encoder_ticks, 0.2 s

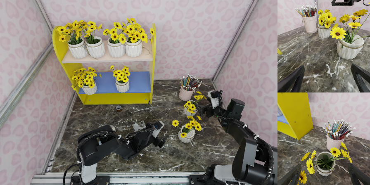R joints -23 79 39 10 -45 -23, 386 -330 182, 83 43 -35, 46 -89 1, 94. L joints -60 108 35 57 -8 -1, 255 -83 94, 60 -75 -28, -78 -62 -1, 94. Camera -113 44 881, 64 1 -77, 0 -100 -1
1792,2943,2497,2160,1534,1789,94,1366,3280,2449,2696,1958,2039,94

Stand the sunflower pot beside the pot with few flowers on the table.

1865,2907,2509,2121,1611,1838,94,1399,3210,2387,2702,1927,2032,94
